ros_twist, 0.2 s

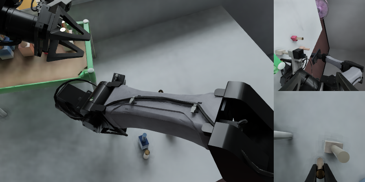R 277 48 41, 42 -9 -90, -27 -96 -3, 14. L 355 106 265, -9 -92 -38, -13 -37 92, 63. Camera 24 13 627, 49 -5 -87, -6 -100 3

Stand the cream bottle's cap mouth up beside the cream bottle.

right_twist: {linear: {x: 0.001, y: -0.001, z: 0.005}, angular: {x: 0.02, y: 0.00, z: 0.00}}
right_gripper: {position: 0.000}
left_twist: {linear: {x: 0.000, y: 0.000, z: 0.000}, angular: {x: 0.00, y: 0.00, z: 0.00}}
left_gripper: {position: 0.063}
